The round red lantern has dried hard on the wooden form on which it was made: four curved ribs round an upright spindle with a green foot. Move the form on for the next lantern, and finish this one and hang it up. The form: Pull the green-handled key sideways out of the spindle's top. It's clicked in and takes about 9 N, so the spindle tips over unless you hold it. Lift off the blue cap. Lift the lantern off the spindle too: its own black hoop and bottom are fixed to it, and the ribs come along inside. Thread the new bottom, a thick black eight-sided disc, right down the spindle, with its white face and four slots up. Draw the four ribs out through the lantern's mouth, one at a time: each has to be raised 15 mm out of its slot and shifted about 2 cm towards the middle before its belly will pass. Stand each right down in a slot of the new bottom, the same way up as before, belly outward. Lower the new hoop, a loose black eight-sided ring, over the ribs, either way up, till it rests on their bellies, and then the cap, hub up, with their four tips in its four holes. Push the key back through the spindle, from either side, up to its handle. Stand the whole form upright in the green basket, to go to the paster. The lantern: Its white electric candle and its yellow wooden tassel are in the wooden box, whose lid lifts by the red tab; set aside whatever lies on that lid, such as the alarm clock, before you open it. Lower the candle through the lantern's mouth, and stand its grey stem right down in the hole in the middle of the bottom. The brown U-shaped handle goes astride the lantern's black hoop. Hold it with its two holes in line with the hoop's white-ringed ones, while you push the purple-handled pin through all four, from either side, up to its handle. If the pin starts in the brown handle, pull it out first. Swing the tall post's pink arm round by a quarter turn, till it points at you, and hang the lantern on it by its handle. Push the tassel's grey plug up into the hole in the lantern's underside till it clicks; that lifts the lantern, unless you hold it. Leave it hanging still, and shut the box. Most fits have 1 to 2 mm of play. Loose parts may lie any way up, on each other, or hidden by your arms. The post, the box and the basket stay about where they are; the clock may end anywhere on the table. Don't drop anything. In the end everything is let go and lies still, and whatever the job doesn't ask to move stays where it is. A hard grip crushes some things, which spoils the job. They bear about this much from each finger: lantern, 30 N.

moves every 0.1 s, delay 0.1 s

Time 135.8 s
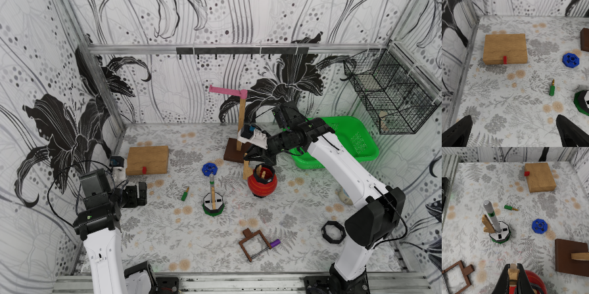C551 R520663371426567509510498599010 L429672351500567574600500501091

R467510487502488506491
R462518484500486505491
R468514486499488505491
R468514488500489505491
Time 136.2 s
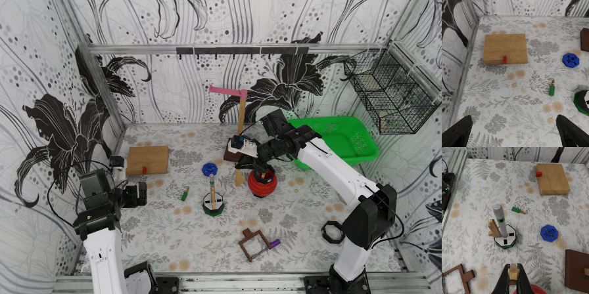C551 R511671367426568501500499600010 L429672351500567574600500501091

R469512488501490506491
R467512487501489506491
R471509489501490506491
R475507492501493506491
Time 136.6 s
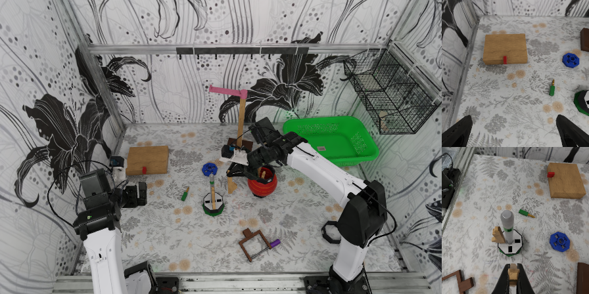C551 R506676364427568497495499600010 L429672351500567574600500501091

R478504493502494507491
R478502492502495507491
R479500493502496507491
R482497494502496507491
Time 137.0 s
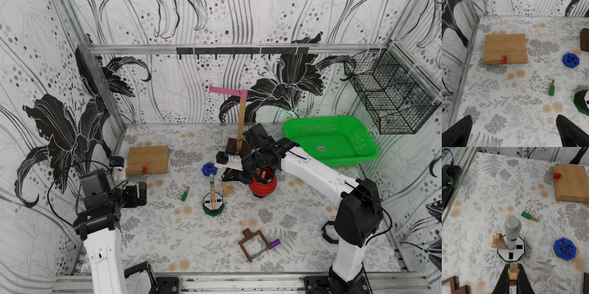C551 R502681363426567495491497600010 L429672351500567574600500501091

R485497496501497506491
R488497497499497505491
R489499496498497504491
R489502495497497503491
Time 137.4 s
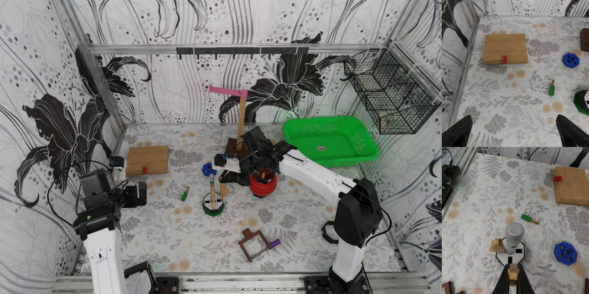C551 R500682363425566496491496599010 L429672351500567574600500501091

R490502495497497503491
R490500494497497503491
R490498494498497503491
R490496494498497503491
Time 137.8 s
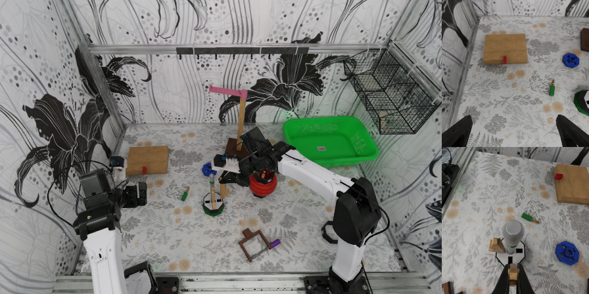C551 R500684363425566495491497600010 L429672351500567574600500501091

R490496494498497503491
R491496494498497503491
R492495495499497503491
R494493497499498504491
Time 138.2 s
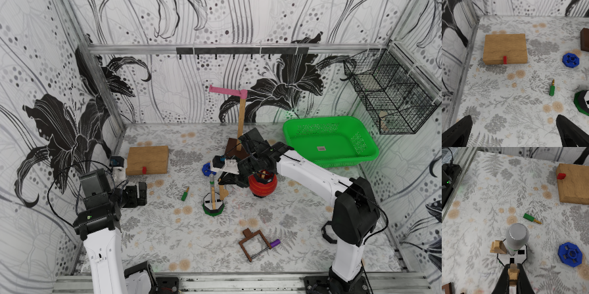C551 R499685362425566493489498599010 L429672351500567574600500501091

R495492499500499503491
R497493500
R498495501
R499497501
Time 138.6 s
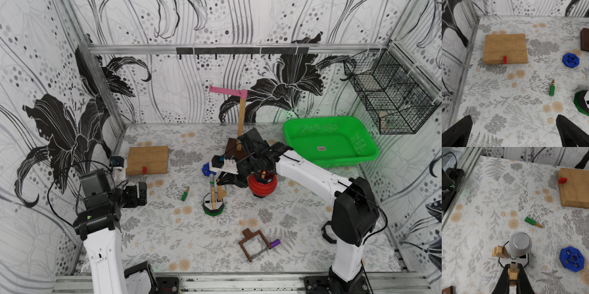C551 R498683361424564492489498599010 L429672351500567574600500501091

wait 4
R500504500
R500506500499500499491
R500509500
R500512500498500498491
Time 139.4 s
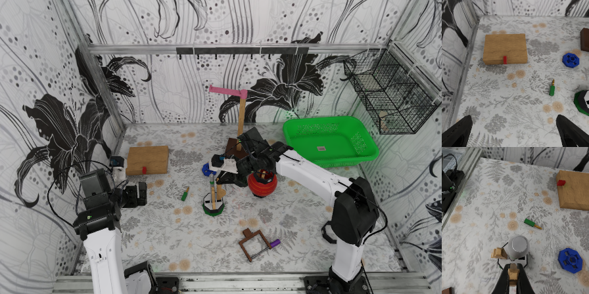C551 R498683362424564492489498599010 L429672351500567574600500501091

R500512500
R500513500497500498491
R500513500497500498491
R501512500497500498491
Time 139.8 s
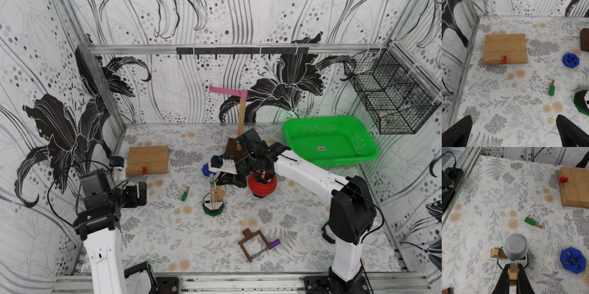C551 R497685362424565492489500599010 L429672351500567574600500501091

R501508499
R501504499
R501502498
R502502498
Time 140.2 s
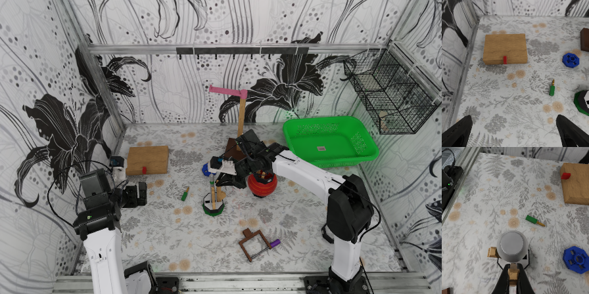C551 R497687362425565491489501599010 L429672351500567574600500501091

R502502498
R501502498
R501502498
R501502499
R501502499
R501502499
R501502499
R501502499
R501502499
R501504499500500500491
R501507500501500501491
R500505503502507502491
R498500507502513502491
R499497507502521501491
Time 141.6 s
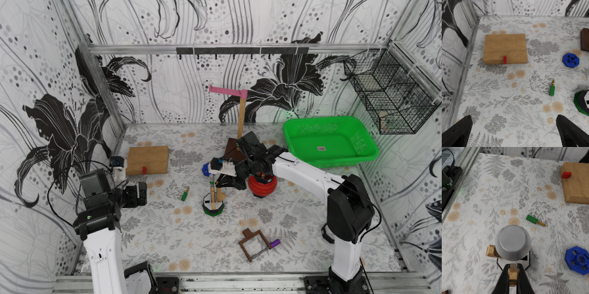C551 R497689362424564492491502600010 L429672351500567574600500501091

R499496506502527500491
R499497504503530500491
R500497504502532499491
R501497505501533500491
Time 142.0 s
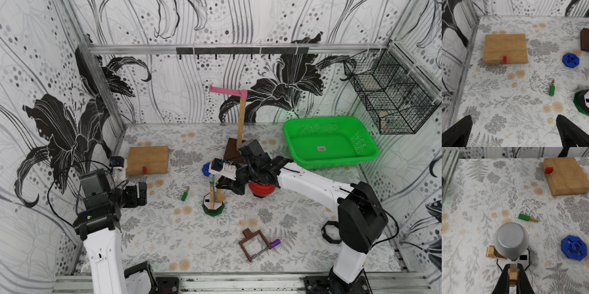C551 R497689361424564508512501599010 L429672351500567574600500501091

R502498505500534500491
R503498505500534500491
R504499504500535500491
R505499504500535500491
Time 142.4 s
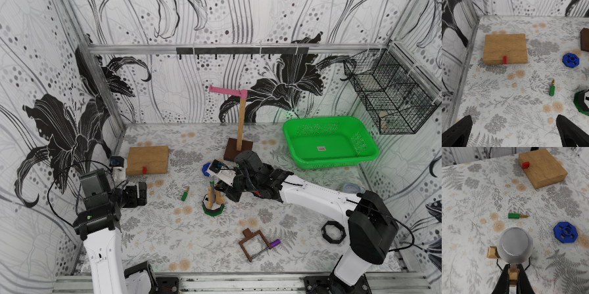C551 R496689360431565531542501591010 L429672351500567574600500501091

R506499504500535500491
R507500504500535501491
R508500503500534501491
R509500502500534500491
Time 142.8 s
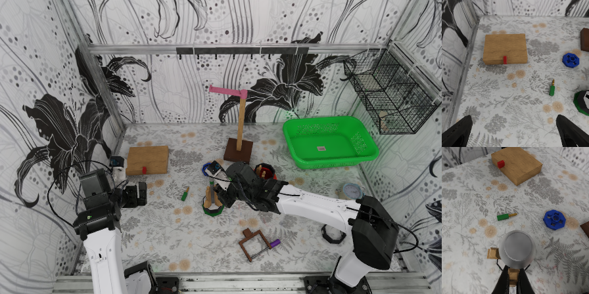C551 R496689359443565550566500575010 L429672351500567574600500501091

R509501502500534500491
R508501503500534499491
R508501503500534499491
R508501503501534498491
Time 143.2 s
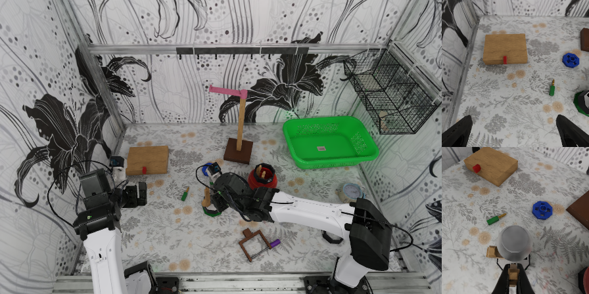C551 R495689358458565563584501554010 L429672351500567574600500501091

R509501502501534498491
R508501501501533498491
R508500501501531499491
R504499501502525499491
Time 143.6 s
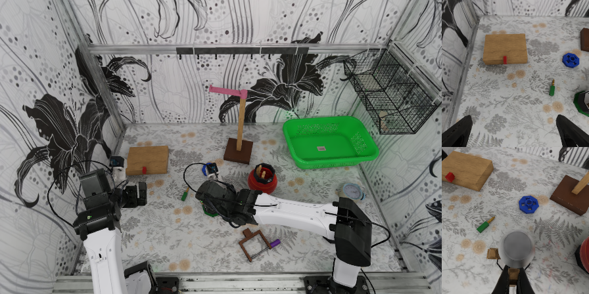C551 R494689357478566572596501528010 L429672351500567574600500501091

R500499500502519500491
R501499500502513500491
R502499500502508500491
R502499500503505500491
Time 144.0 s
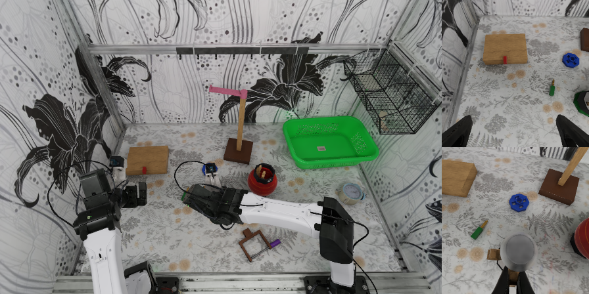C551 R493689357488567574599500516010 L429672351500567574600500501091

R501499500503503500491
R501499500503502499514
R501499500503502499514
R501499501503501499512
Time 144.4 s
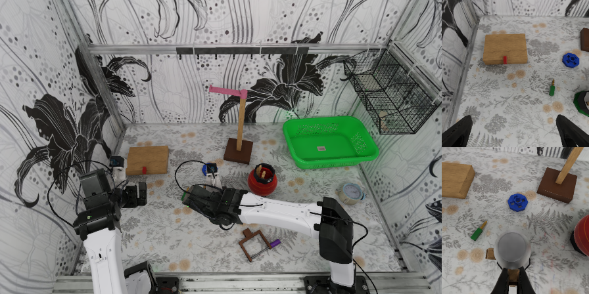C551 R493689357489567574599502514016 L429672351500567574600500501091

R503496504503502499500
R504494506503502499500
R504494506503502499500
R503495505503502499500
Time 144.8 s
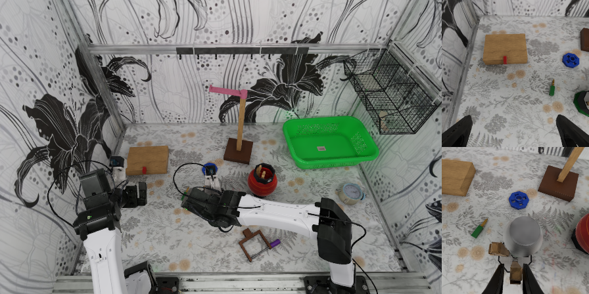C551 R493690356489566574599501514022 L429672351500567574600500501091

R502495504
R503492497
R505490491500501499500
R506485483
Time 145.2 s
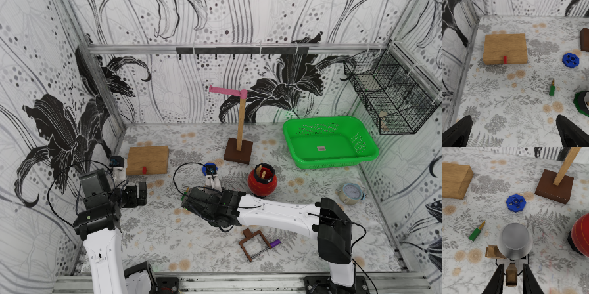C551 R494689357491565575599499512022 L429672351500567574600500501091

R506479476
R516476478500504502500
R527473484500508503500
R540476499501512504500
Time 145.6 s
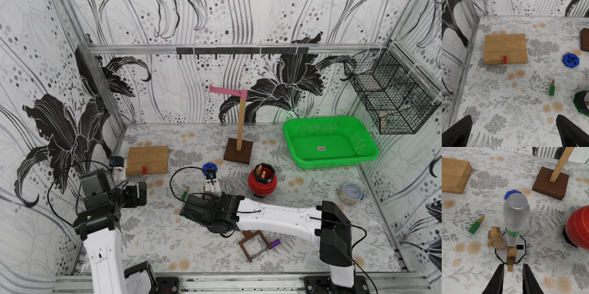C551 R496687351495566575599496510022 L429672351500567574600500501091

R546482510501513504500
R549492517501514503500
R538498515500511502500
R536500514500511501500
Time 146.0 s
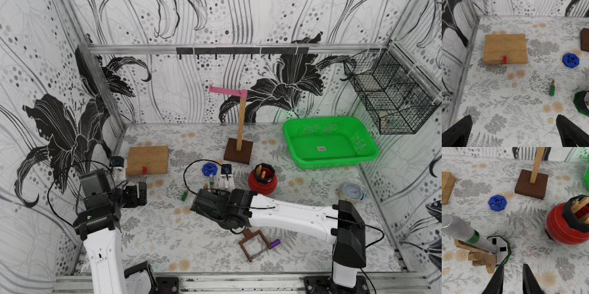C551 R509683355504565576600499496022 L429672351500567574600500501091

R537499513500511502500
R544499515501512502500
R536496512501510502500
R534495512501509503500
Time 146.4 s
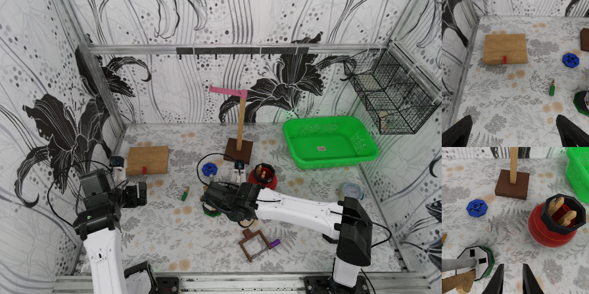C551 R518685359511565575599498487022 L429672351500567574600500501091

R530496510501509503500
R532498509501509502500
R529497510501508502500
R525496507501507502500
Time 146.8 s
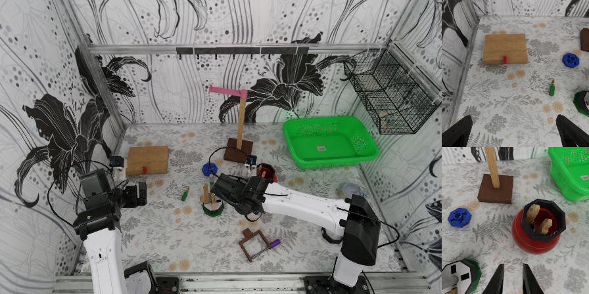C551 R527686364519565573597498476022 L429672351500567574600500501091

R520496505501505502500
R517495504502504503500
R516496503502504502500
R515495502502503502500
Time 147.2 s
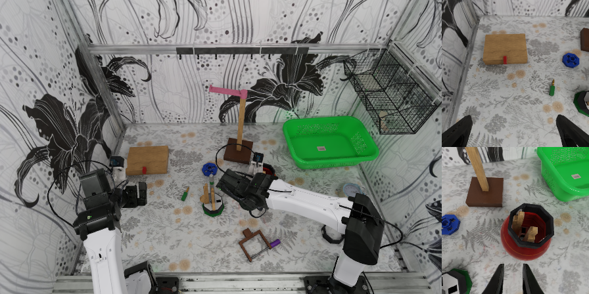C551 R531687366522565572596498472022 L429672351500567574600500501091

R513494502501503502500
R514495502501503503500
R513495502501503503500
R511495500501502502500
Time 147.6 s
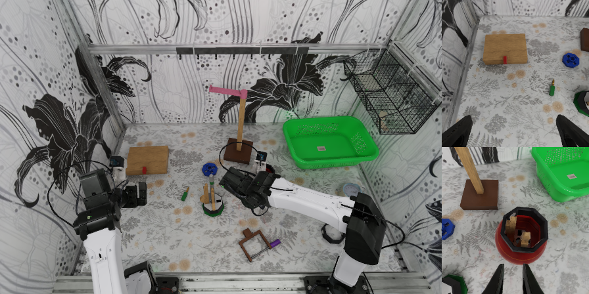C551 R534687367525565572595498469022 L429672351500567574600500501091

R507495499
R505495498
R505495498
R505495498
R505495498
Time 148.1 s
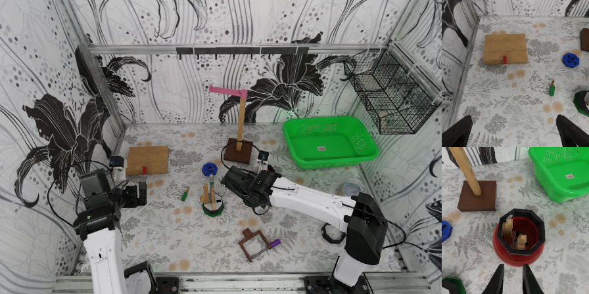C551 R535687368525565572595498469022 L429672351500567574600500501091

R504495498
R503497499
hold
hold
